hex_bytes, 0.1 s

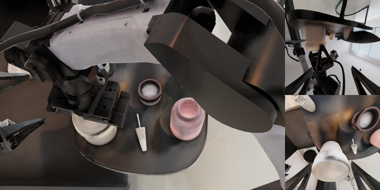R -117 642 251, 3 100 -1, 97 -3 -24, 90. L -229 606 268, 89 17 42, -43 1 90, 91. Camera 1328, -4 91 41, 100 5 0

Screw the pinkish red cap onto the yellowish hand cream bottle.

8047F97DB8118067FE001800800800800800800000
